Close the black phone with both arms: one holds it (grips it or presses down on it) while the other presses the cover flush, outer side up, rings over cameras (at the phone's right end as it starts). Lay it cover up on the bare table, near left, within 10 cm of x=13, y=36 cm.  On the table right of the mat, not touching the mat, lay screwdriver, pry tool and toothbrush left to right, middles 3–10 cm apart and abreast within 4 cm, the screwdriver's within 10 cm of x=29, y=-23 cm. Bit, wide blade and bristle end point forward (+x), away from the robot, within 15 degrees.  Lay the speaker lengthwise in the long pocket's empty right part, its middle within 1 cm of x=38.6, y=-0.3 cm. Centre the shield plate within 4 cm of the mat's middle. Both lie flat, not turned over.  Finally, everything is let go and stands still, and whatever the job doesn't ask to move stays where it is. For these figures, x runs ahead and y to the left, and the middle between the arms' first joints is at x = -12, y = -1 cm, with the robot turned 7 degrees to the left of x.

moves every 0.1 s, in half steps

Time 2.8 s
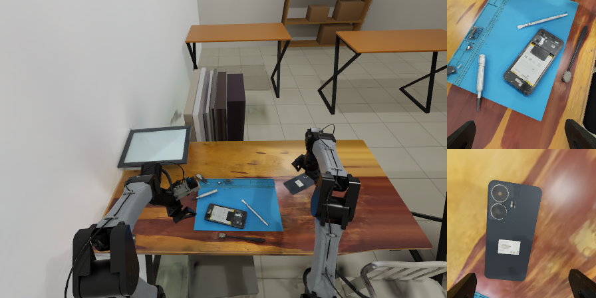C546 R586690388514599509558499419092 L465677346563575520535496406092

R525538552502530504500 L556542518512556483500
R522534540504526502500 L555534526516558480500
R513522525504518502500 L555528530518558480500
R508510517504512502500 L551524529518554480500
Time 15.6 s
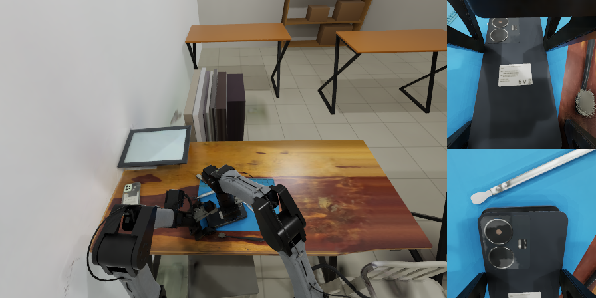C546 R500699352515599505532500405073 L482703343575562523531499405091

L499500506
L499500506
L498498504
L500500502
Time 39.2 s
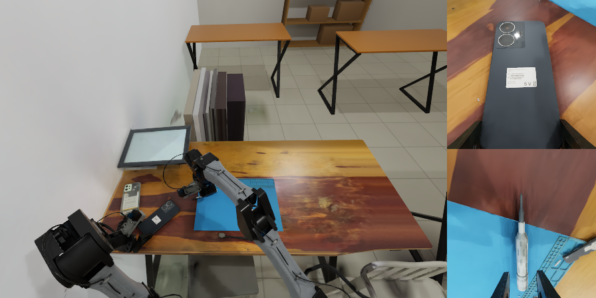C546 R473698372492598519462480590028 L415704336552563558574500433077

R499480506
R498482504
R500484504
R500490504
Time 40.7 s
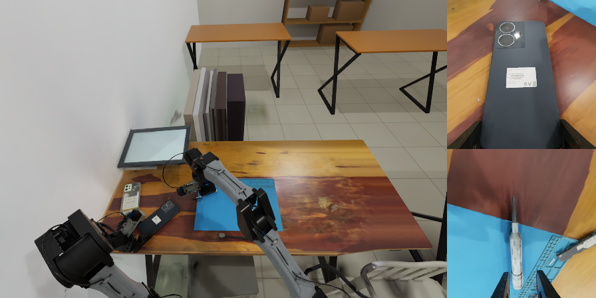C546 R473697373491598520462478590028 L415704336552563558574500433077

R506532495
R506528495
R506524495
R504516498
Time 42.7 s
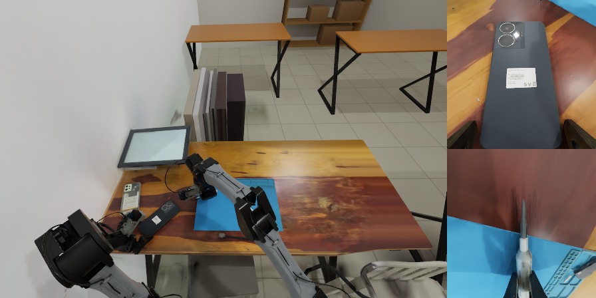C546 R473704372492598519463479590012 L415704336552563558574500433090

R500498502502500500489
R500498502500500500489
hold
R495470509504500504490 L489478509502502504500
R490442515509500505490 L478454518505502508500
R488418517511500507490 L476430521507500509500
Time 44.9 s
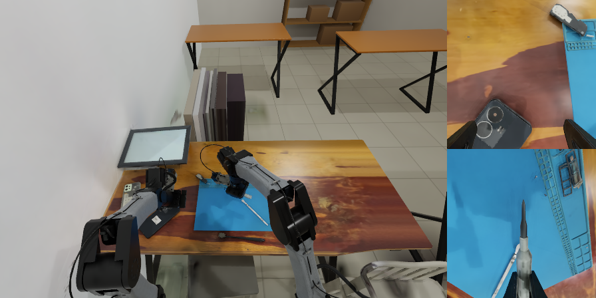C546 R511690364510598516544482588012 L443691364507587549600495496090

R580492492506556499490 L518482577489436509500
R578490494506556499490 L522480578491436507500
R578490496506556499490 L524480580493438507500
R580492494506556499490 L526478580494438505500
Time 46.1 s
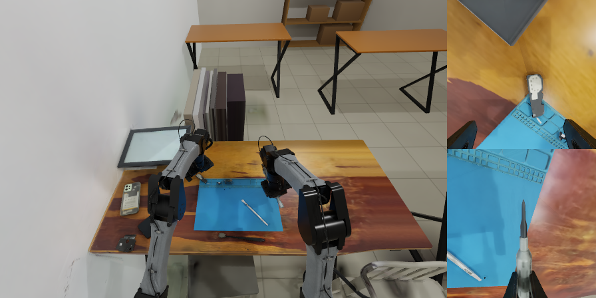C546 R548689361519598505595481523012 L463692394486598515574500568090

R581496484502554496490 L525520544508470499500
R575506484502552496490 L514518523504480502500
R571518483500548496490 L508514515504488504500
R555536484500538496490 L505506510505494506500
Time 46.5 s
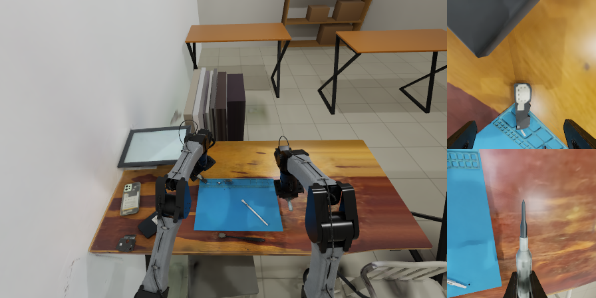C546 R560691359520598499598480497012 L465695397487598514566498575090

R539544490500528498490 L503500506503498508500
R524540496500516498490 L503500506503500508500
R514540497498508498490 L503498508503502508500
R508544497498504496490 L503498506503502508500
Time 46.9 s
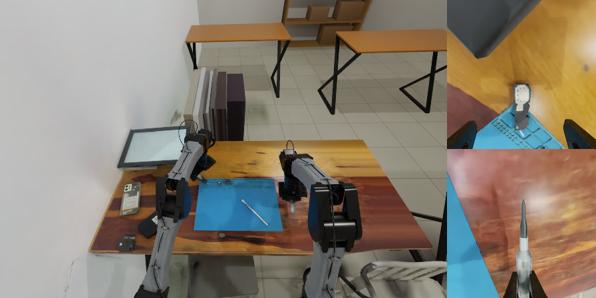C546 R563695358520598500597481488012 L466695397487598514566498576090

R507548493496502496490 L503498506505502508500
R507546491494502497490 L500498504503500508500
R507544493492502497490 L496500502503500508500
R508544495492500497490 L492500503
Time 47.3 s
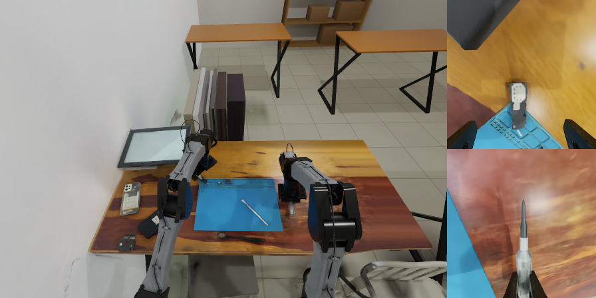C546 R563697358519598501597481487012 L467695398485598515566498575090

R507544493492500497490 L492500501
R507546491490500497490 L496500498
R507546491492500497490
R507542493492500497490
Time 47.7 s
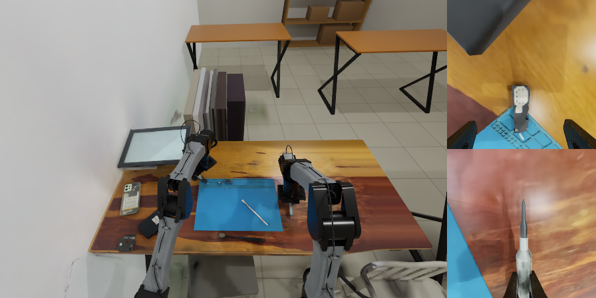C546 R563700359519598501597481486012 L466696398483597515566500575090

R507536489490500497490
R507532491492500497490 L500492502
R507532491492500497490 L500492502
R507532491492500497490 L502492502
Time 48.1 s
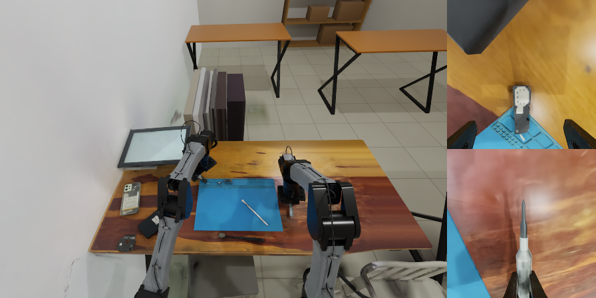C546 R563701358520598501597481487012 L466696397483597515566500575090

R507530493492500497490 L502492502
R507524493492500497490 L502492500
R506514495 L500492500
R504504500 L500492500
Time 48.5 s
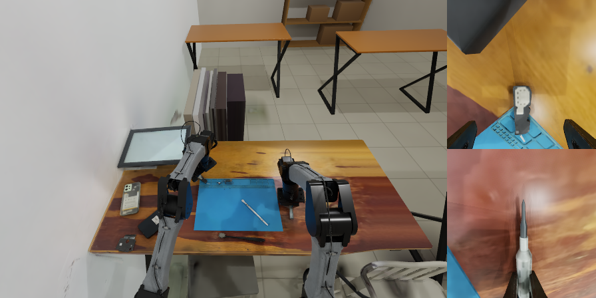C546 R563704358521598497597479487012 L466697397483597515566500575090

L500490502
L502488502
L502488502
L502490502
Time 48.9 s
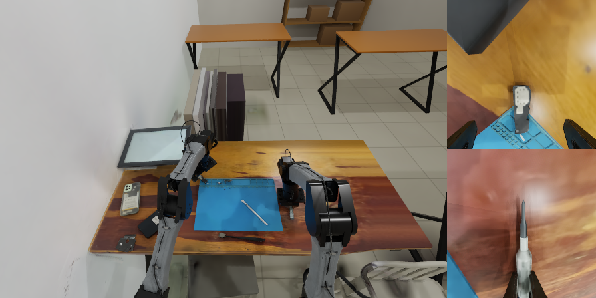C546 R564704357521598497597479487012 L466696397483597515566500575090

L500494502
hold
hold
hold
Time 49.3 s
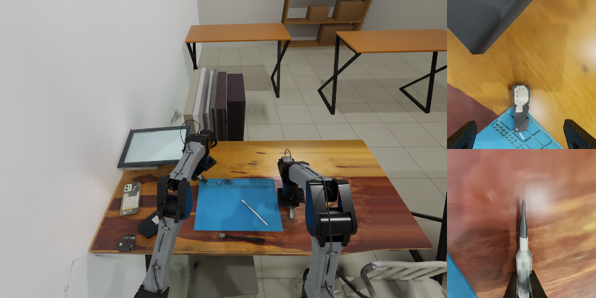C546 R564704357521598497597479487012 L466695397483597516566499575090

R500498502500500500516 L502500500500500498460
R500498502502500500516 L502500500500500498460
R500498502502500500512 L502500500500500498465
L502500500500500498483
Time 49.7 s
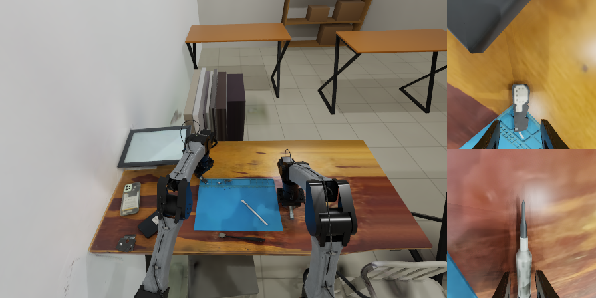C546 R564705357521598497597479487027 L466696397484597516566499575039

L502500500500500500492
hold
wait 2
R499474514506500501500 L498494502505500506500
R499448526510500501500 L498488502509500511500
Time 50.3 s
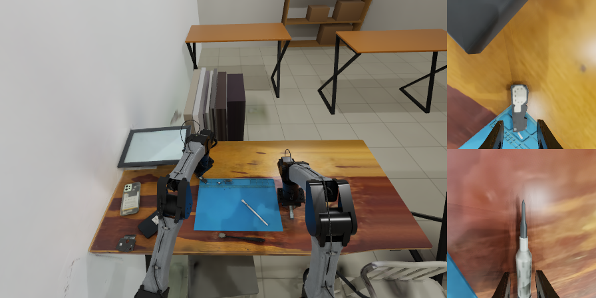C546 R564704358521598497597479487027 L466695398484597517566498575035

R499424526510500501500 L494488501516498522500
R498410522510500501500 L492490499524498534500
R490420505508492501500 L490494497526496541500
R481428496508486503500 L481498494527494545500
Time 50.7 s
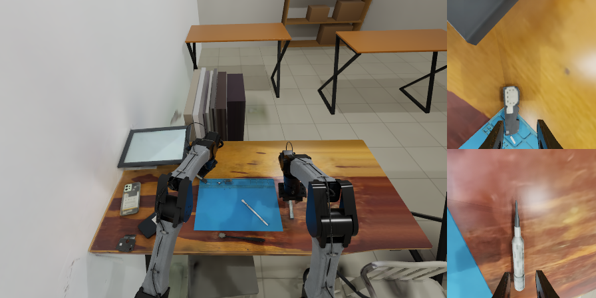C546 R564696359521598497597479488027 L468694400473591531567495574035

R462446482507470505500 L475500495525494546500
R447464471505458508500 L471498493523494544500
R433482455499446508500 L471496495518494538500
R429492455497442510500 L475492495513494531500
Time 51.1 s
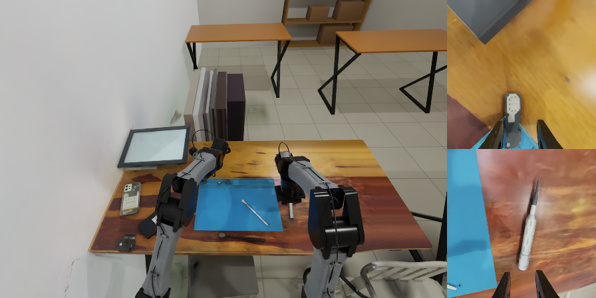C546 R558693353520598500598480505027 L467695400458580541567497574035

R429490457497442510500 L479498496508494523500
R430486461499442512500 L483504496506496515500
R428482465501442512500 L485506495503498512500
R428482465501442514500 L489506493501498508500
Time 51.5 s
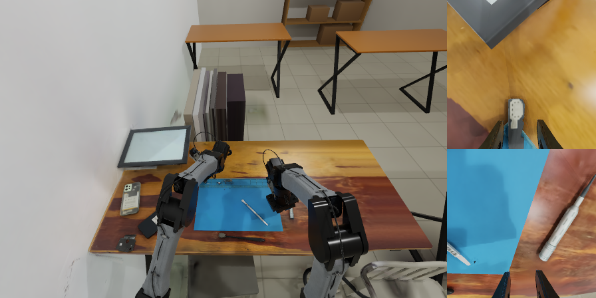C546 R550693348518598503594482529027 L466695400453577543566498575035

R428484463499442512500 L491502495501498508500
R428486461499442512500 L492498497501498506500
R428488461499442512500 L494500497501498506500
R428488461497442512500 L494500497
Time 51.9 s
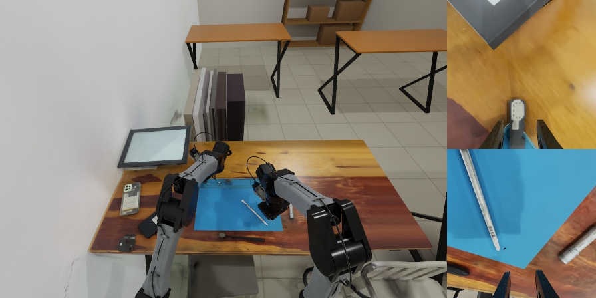C546 R540693341513599505581487557027 L465695400452576543566498576035

R430486461497442512500 L494500497
R429488459497442512500 L496502496
R429488457495442513500 L498502496
R427488459495442513500
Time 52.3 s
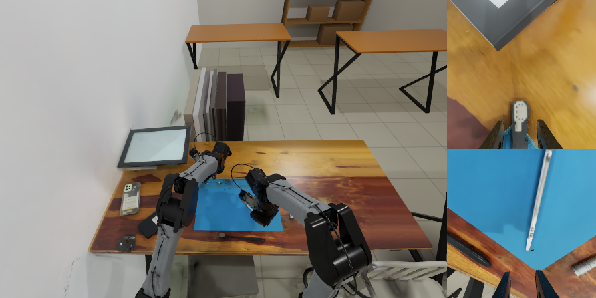C546 R530693336508600506563490577027 L464695399450575543565500576035

R429488457495442513500
R431488453493442511500
R431486453493442511500
R435488453493444511500
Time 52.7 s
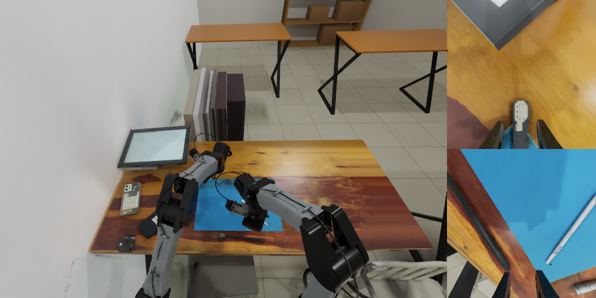C546 R521693331504600505540494592027 L464695399450575543565500576035

R452486465495458509500
R458490466495464509500
R460494468495466509500
R458496468493468509500
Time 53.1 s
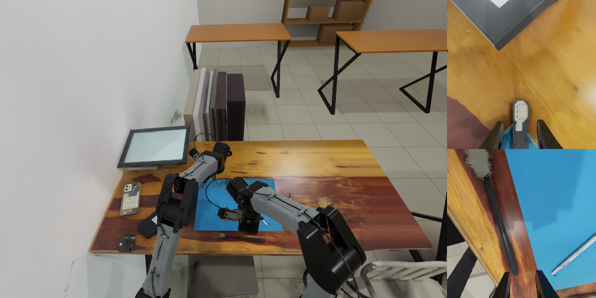C546 R516693328503600504523496597027 L464695399450575543565500576035

R467502471493474507500
R473508475492480505500
R477512476494482505500
R480516478492484505500
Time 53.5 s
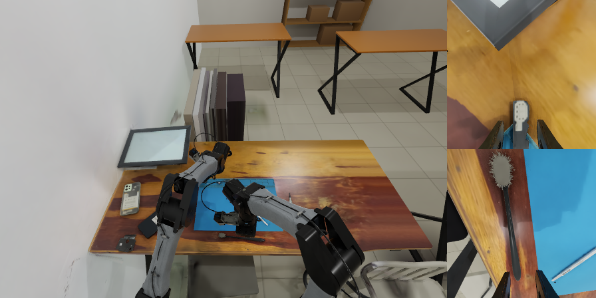C546 R513693326501600504515496599027 L464695399450575543565500576035

R484516478492488503500
R488520479492490503500
R488524479492492503500
R490522479492492503500
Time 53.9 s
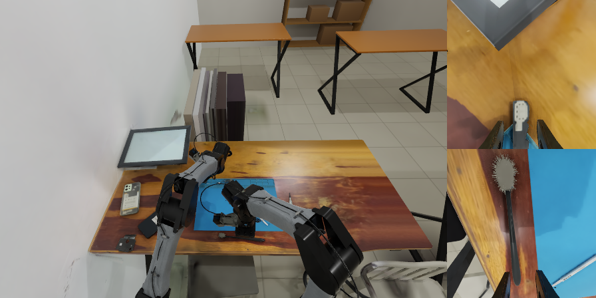C546 R512695326501600504513496599027 L464695399450575543565500576035

R492516479490492503500
R490510479492494503500
R490510481492494503500
R490510481492494503500
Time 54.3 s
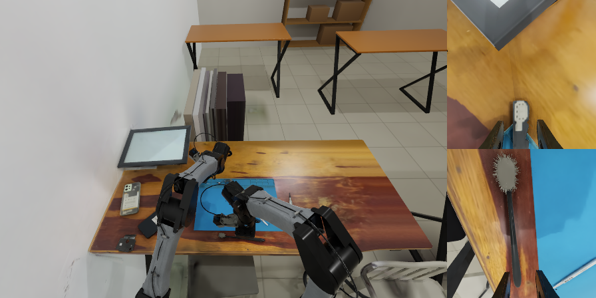C546 R512695326501600504513496599027 L464695399450575543565500576035

R490510481492494503500
R492508483492494503500
R495504488496496502500
R497502494
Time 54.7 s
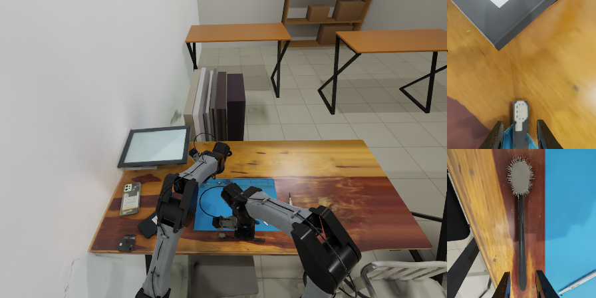C546 R511697324500600500511500599027 L464695399450575543565500576035

hold
hold
hold
R496500502500500500494 L502506500
R494502505500502500494 L502514500500502500500
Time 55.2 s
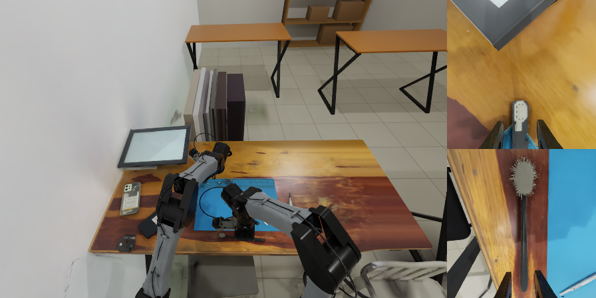C546 R511697323500600500510500599023 L465695399450575544565499576035

R492508505 L504520500
R491510507 L502522498
R493514507 L502524498
R496518504 L502532498
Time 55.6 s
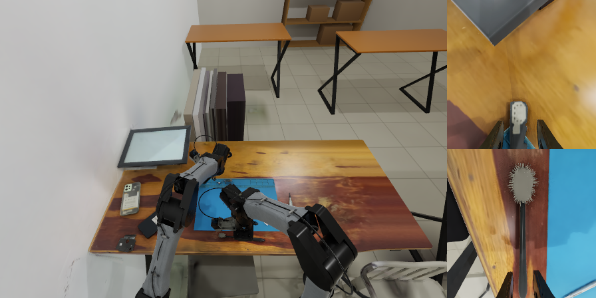C546 R510699324499600500510500600021 L465697399451575545565498576035

R500522502 L502534496
R502524498 L502532496494502503500
R502520498 L500534496494502503500
R502518498 L502532496494502503500
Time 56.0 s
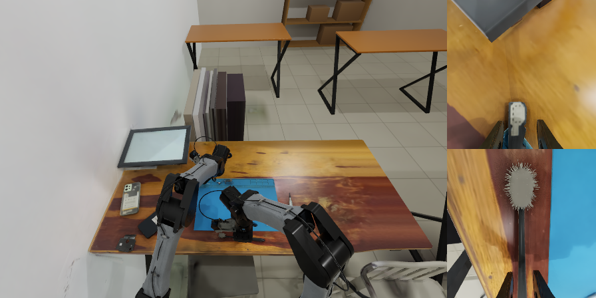C546 R510702324499600501510500600021 L465698400451574546565496576035

R502518498 L499534494492502503500
R502516498 L499532494492502503500
R502514498 L499534494492502503500
R502512500 L499536494492502503500
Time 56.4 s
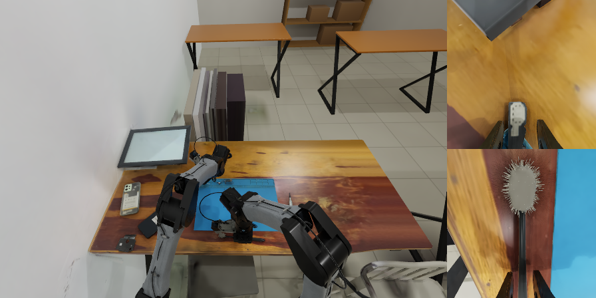C546 R510704324499600501510500600021 L465699400451574546565496576035

R502508500 L499536494492502503500
R502506498 L499534494492502503500
L499534494492502503500
L499534494492502503500
L499534494492502503500
L499532494492502503500
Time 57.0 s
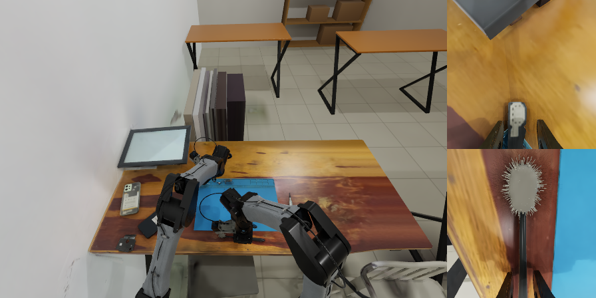C546 R510705324499600500510500600021 L465699400451574546565496576035

L499532494492502503500
L499524494492502503500
L500512496
hold
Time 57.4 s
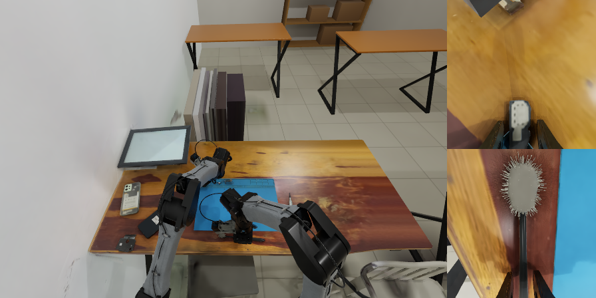C546 R510705324499600500510500599021 L465703399451575544566499575035

hold
hold
R500500500500500500479 L500498500500500500464
R500500500500500500479 L500498500500500500464
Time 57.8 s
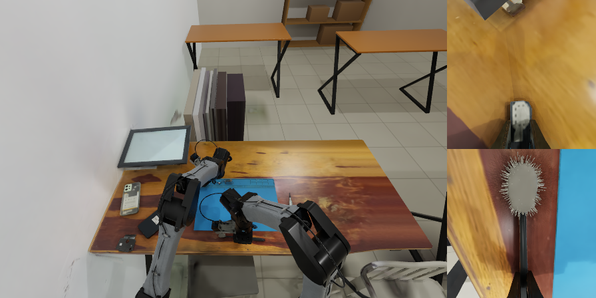C546 R510705324499600500511500599007 L464703399450575543566501575020

R500500500500500500494 L504498502502500498480
R500500500500500500494 L504498502502500498480
R500500500500500500494 L504498502502500498480
R493474511504500502494 L507470511506500495490
R484450522509500505494 L512442521510500495490
R482426524509500505494 L512420521510500495490
R483406526511500507494 L508400521512500495490
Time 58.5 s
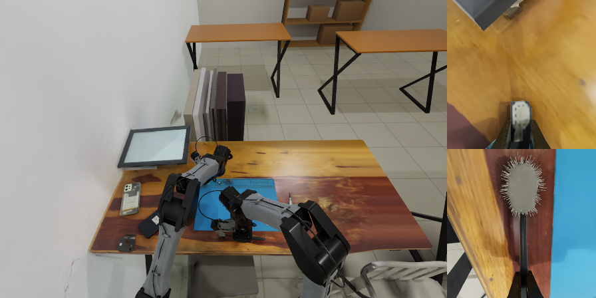C546 R510702324501600498511502599007 L465700399451576542566501575020

R500406524511506507494 L507402513512506497490
R517410526511514507494 L511402511512514499490
R544434532511528507494 L521414506510528499490
R566456539511540505494 L528432501508540501490
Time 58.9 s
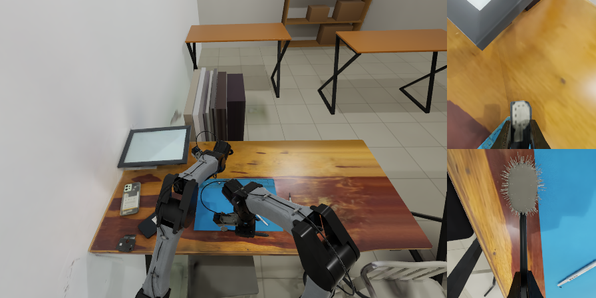C546 R512694325501600498515502599007 L467693400455576546571499571020

R553466531509532505494 L520454496504534502490
R560478520504534502494 L519472488498538504490
R572484517502540500494 L521478488498544504490
R560484512502532500494 L517470490500536504490
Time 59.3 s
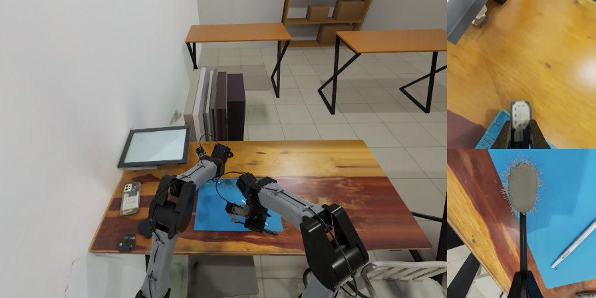C546 R523693330500600498537501593007 L472694398466577554585500553020

R564480519504536502494 L524460496502540504490
R569476523506540501494 L530456499506544501490
R583476528506546501494 L536456496504552502490
R587476529506550501494 L538458494504556502490
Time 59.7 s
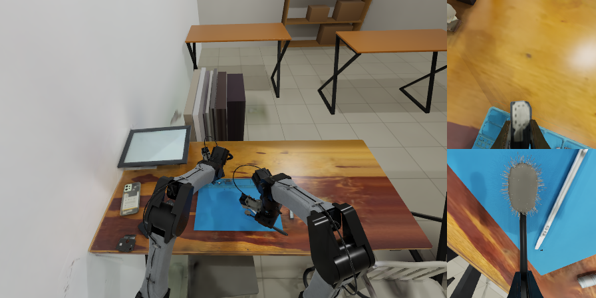C546 R534694334500600498556501583007 L477694398479577560594500533020

R587476529506550501494 L542460496504558502490
R586476531506550499494 L542462496504558502490
R584476533506550499494 L540462496504558502490
R585476539508550499494 L540462496506558501490
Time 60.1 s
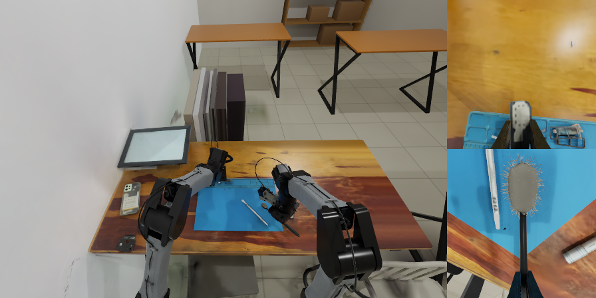C546 R548693338500600499577501564007 L484694397497578563600500505020

R585478543508550499494 L542458496508560499490
R587482541504550500494 L540458496508560499490
R587484541504550500494 L538458496508558499490
R587484541504552500494 L534456498508558497490
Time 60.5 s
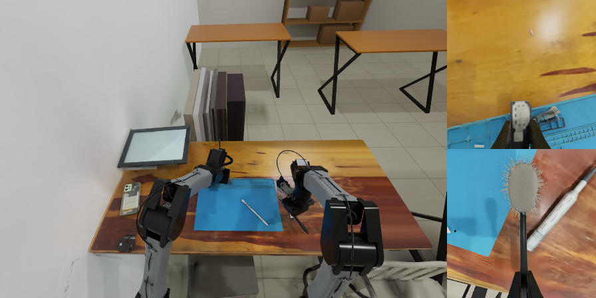C546 R561693344500600499591501541007 L491694395515578560597500476020

R589484541504552498494 L534456498510558497490
R589484541504552498494 L536454500510558495490
R589484541504552498494 L538454502510558495490
R591482539504552498494 L541454506512558495490
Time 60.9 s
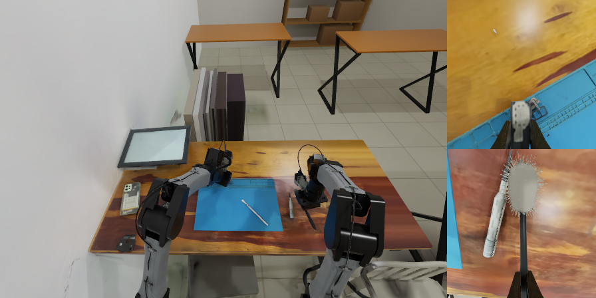C546 R574693350500600499599501515007 L497694392532579552586499449020

R586486535504550498494 L542452514514558495490
R582490534504546498494 L541464512510560495490
R563510526504536498494 L539478508508560497490
R550530521502528498494 L539482506508560495490
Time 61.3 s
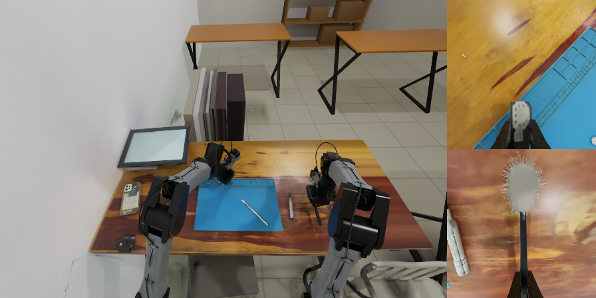C546 R585695354499600499600501494007 L503691392547578541568498427020

R534530515502518498494 L541478506510558495490
R523522510502512498494 L541474508511558493490
R517512506504506498494 L541472510511558493490
R514514503504504498494 L539474508511560491490
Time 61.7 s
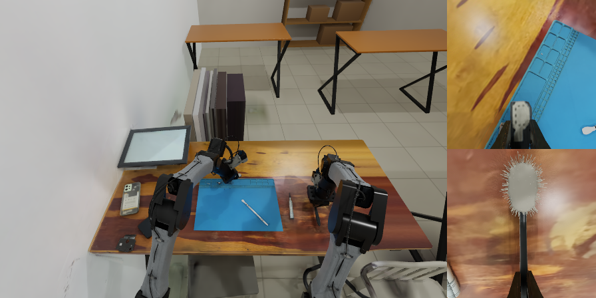C546 R587699356500600500599500489007 L509691391556579527548496412020

R512518495 L539476508513560491490
R511518493 L541476508513560491490
R512516495 L537486508515554488490
R512514495 L533494511517546488490
